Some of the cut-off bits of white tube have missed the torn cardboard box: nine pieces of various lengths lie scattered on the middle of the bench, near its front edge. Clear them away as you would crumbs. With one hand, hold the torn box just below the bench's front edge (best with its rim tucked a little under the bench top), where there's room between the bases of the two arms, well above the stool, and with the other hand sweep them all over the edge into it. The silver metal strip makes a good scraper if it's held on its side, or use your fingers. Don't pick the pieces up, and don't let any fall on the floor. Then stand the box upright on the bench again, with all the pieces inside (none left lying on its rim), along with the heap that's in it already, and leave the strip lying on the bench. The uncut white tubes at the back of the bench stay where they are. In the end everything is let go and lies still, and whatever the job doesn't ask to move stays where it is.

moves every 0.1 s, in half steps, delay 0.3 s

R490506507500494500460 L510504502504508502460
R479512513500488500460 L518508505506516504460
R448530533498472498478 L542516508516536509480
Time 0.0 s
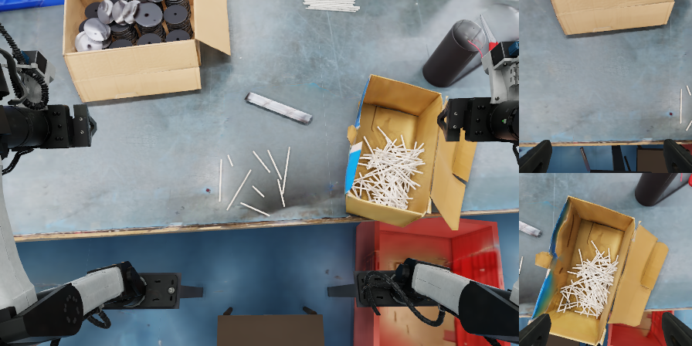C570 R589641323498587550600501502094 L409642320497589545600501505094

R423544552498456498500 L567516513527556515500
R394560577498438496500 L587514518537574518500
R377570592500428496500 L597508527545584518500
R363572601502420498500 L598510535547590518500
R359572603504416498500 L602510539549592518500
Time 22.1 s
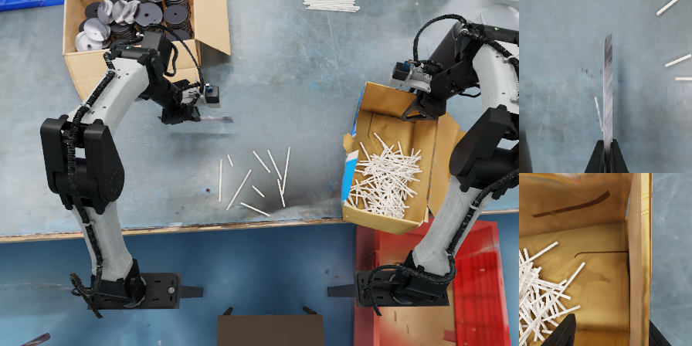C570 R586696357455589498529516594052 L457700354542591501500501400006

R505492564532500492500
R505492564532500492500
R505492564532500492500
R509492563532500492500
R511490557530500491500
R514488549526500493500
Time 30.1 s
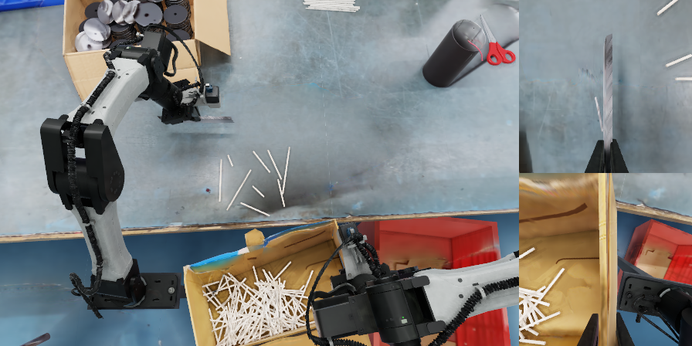C570 R541683256499594533598494520013 L457700354542591501500501400006

R467488518519510517490
R465490520519504515490
R465490522519502515490
R465490522519500513490
R465490522519498513490
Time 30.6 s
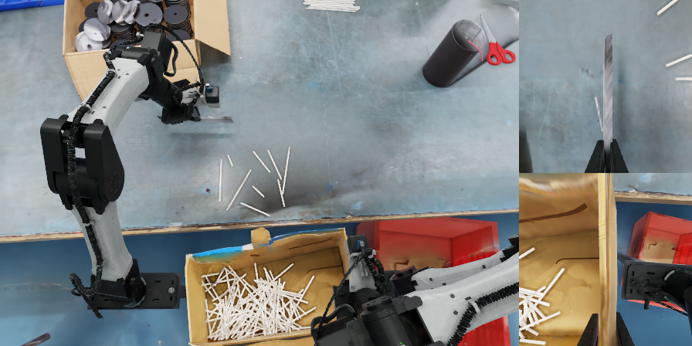C570 R542682253500594534599496509013 L457700354542591501500501400006

R465490522519498513490
R467490522519498513490
R469490520517498515490
R473492517513498513490
R477494513509498510490
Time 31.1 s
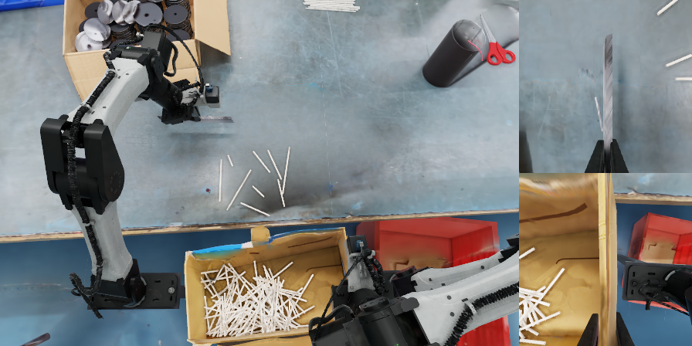C570 R541682254500593537600496509013 L457700354542591501500501400006

R484496509506498508490
R490498505504500504490
R496498504
hold
hold
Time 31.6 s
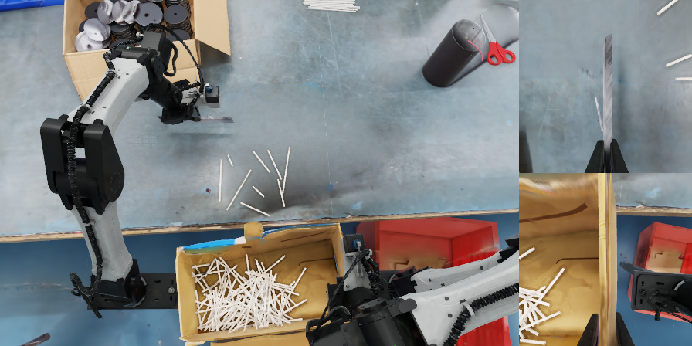C570 R537681256495591542600501510013 L457700354542591501500501400006

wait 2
R502510498
R502520498
R500550496
R504578496500500494490
R508610496500500490490
R506624494500500490490
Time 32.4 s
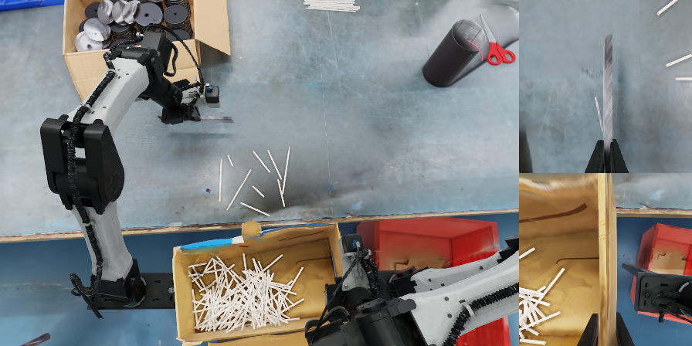C570 R536682255493591542599503510013 L457700354542591501500501400006

R500630492
R497628488496500498490
R495616488
R495604488494500502490
R497594488494500504490 L512500497
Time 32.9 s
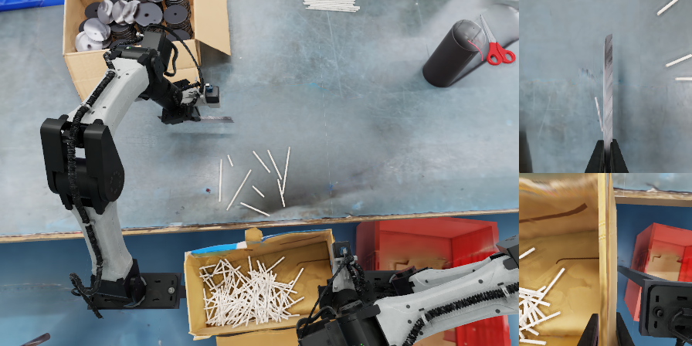C570 R538703256500590545599495510013 L457700354542591501500501400006

R500588490494500504490 L524500493
R504588492 L559502485
R508586492 L591502474
R510588495 L624500466
R512586495 L634492469
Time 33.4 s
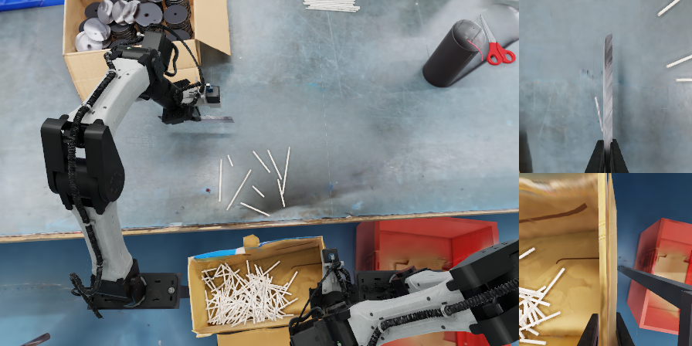C570 R535720255499590544599496510013 L459700354542591501500500400006

R510578504 L615492478506492498500
R509572514496502502490 L593494489508490498500
R506548532496504502490 L552510501508488500500
R508528548496506502490 L527524511508488500500
R509512559 L507530514508490502500
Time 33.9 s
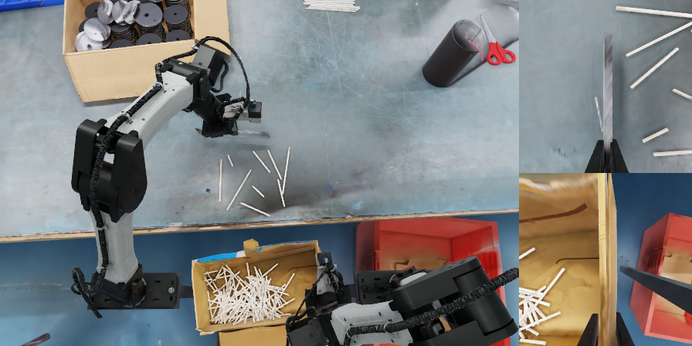C570 R535735255499590544599497510013 L485704345542590495495497400006

R511506561498500500490 L501532516506492502500
R514502551500496500490 L499528518506494502500
R510500543500496500490 L497528516506496502500
R509498526500494502490 L497532512
R507500518498494502490 L496534508
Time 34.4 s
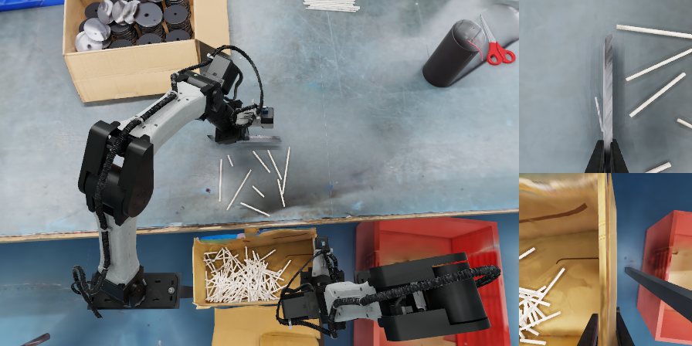C570 R534738266501591542600499501013 L489707345543590499499499400006

R512500509498494502490 L496528508
R514500503 L496526508
R516500499 L496524506500496506500
R516500499 L494524506500496506500
R516500499 L494524506500496506500
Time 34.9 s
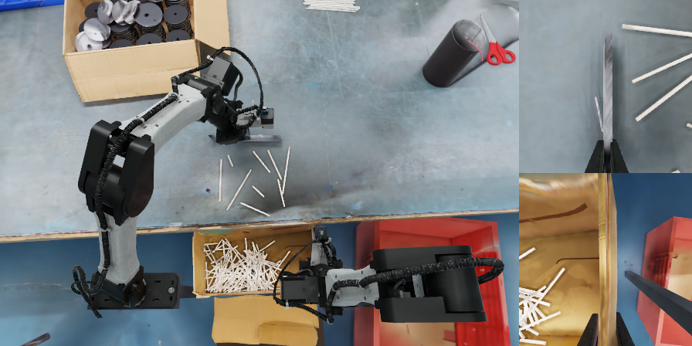C570 R533738270500590543600499503013 L489708346544590500499501400006

R516500499 L494524506498496506500
R514500499 L494522504
R506502498 L496516502
R502502498 L496510500
L496510500
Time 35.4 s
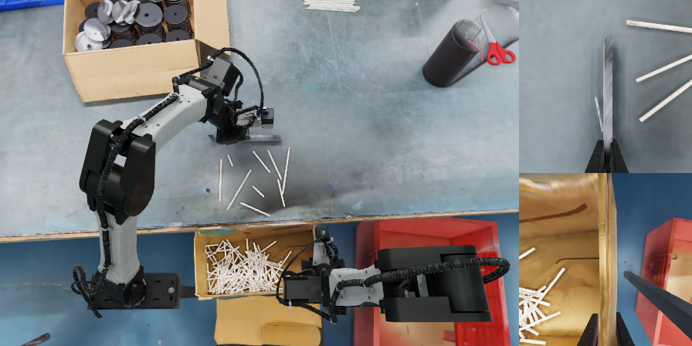C570 R534738270500590543600499504013 L489710346543590501500501400006

R500502496 L496508500
R502502496 L496508500
R502502496 L496508500
R502502496 L496508500
L496508500
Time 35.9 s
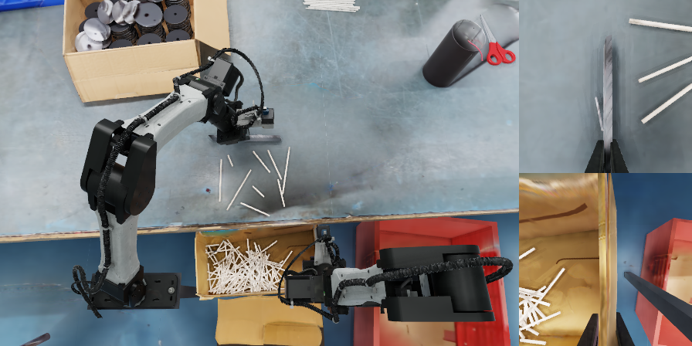C570 R535738270499591542600499504013 L489710346543590501501501400006

L496508500
L498508500
L498508498
L498508498
L496508500
L493508486498498502500
L491506474498496502500
L485504443494490504500
L480500419490484503500
L475498391484482505500
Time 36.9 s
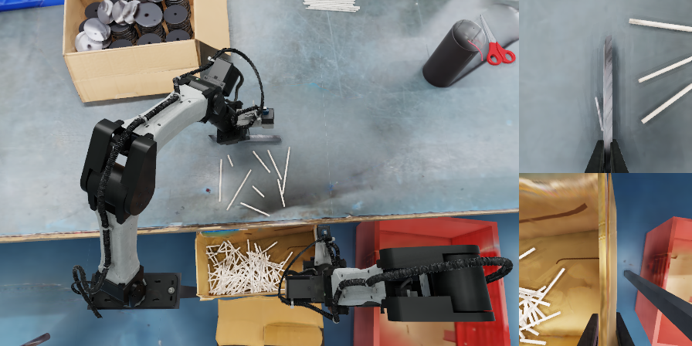C570 R535738270499591542600499504013 L489710346544590502501502400006

L472498368476482507500
L477498361476486507500
L481492361478488507500
L485490363480492505500
L487488365482494503500
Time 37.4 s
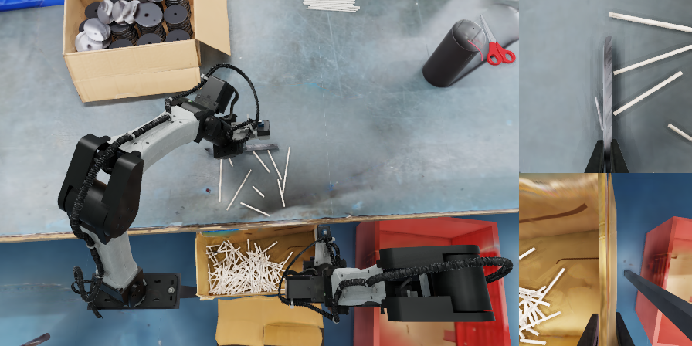C570 R535738270499591542600499504013 L486710335544589509511504401006

L487488367484498503500
L488488373488498501500
L488490375488502499500
L488490379490504500500
L490492381490506498500
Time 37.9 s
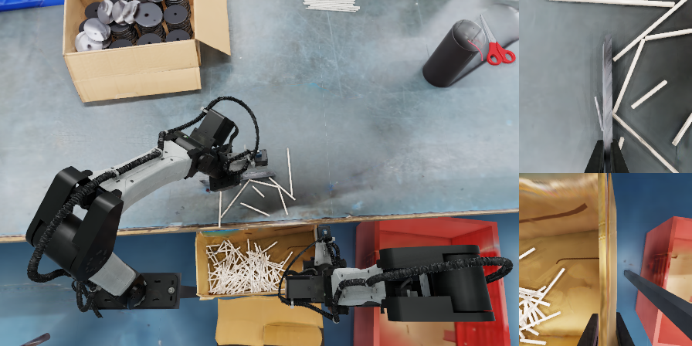C570 R535738270499591542600499504013 L484710315541591506514500401006

L492492381490508498500
L492492381490510498500
L490488379490512498500
L490486379488508497500
L490480381488504499500
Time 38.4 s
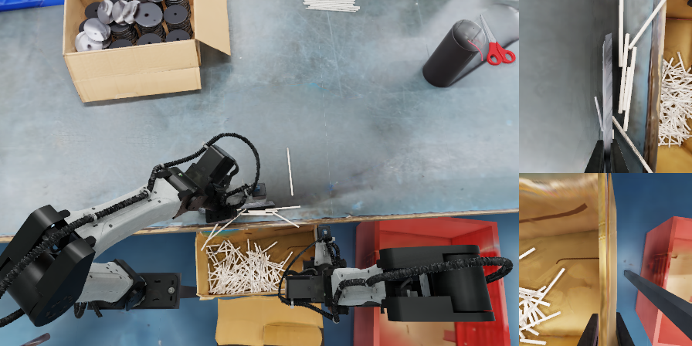C570 R535738270499591542600499504013 L484710296541591505511501401006

L492482420492500498500
L501450442498496494500
L505426448500494492500
L505408446500496492500
L506398454500496490500
